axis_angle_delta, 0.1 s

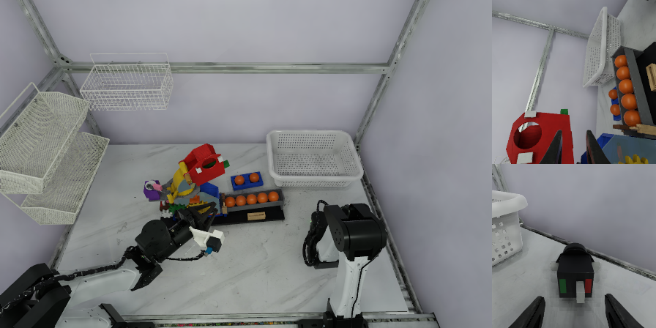R 341 -425 46, 55 -81 -19, -82 -57 1, 58. L 288 40 213, 69 -72 -2, -17 -14 -98, 22. Camera -120 -41 891, 65 -2 -76, -2 -100 1

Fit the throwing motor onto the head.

right position: 0.0 -0.1 0.1; rotation: 0.00 -0.85 -0.53 0.6; gripper: 5.9
left position: 0.0 0.0 0.0; gripper: 2.1
